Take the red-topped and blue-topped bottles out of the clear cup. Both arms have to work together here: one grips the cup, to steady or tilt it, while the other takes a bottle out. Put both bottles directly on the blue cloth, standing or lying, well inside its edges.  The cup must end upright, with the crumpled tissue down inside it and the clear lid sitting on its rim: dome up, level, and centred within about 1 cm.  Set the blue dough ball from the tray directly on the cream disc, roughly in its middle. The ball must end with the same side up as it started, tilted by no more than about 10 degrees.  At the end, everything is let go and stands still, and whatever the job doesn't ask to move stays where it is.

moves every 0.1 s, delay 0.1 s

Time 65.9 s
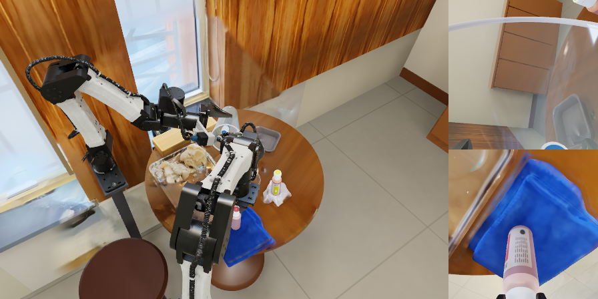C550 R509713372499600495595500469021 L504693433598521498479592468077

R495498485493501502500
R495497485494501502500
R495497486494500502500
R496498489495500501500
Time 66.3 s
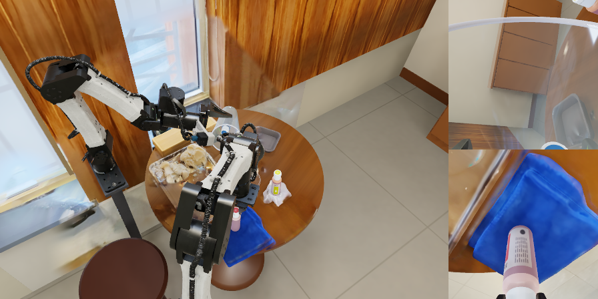C550 R508713370498600492595499468021 L504693433598521498479592468077

R498498492497500501500
R499498496
hold
hold
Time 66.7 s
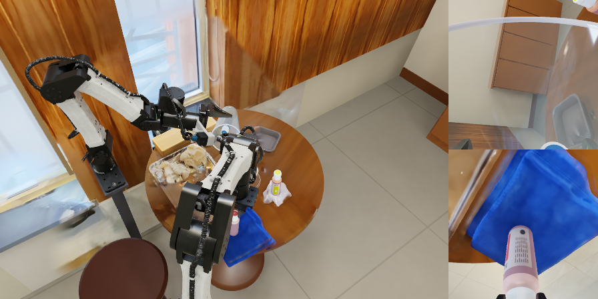C550 R508713368497599489595499467021 L504693433598521498479592468077

hold
hold
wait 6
R500499502501500499518
R500499501501500499518
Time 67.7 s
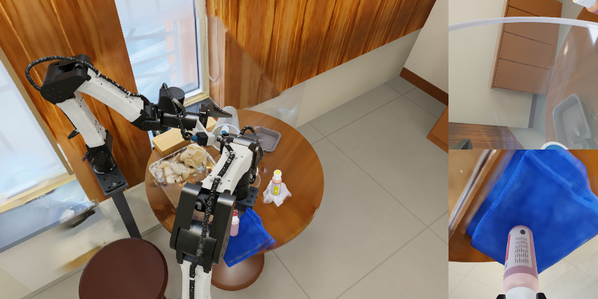C550 R508713368497599489595499467027 L504693433598521498479592468077

R501499501501500499511
hold
hold
hold
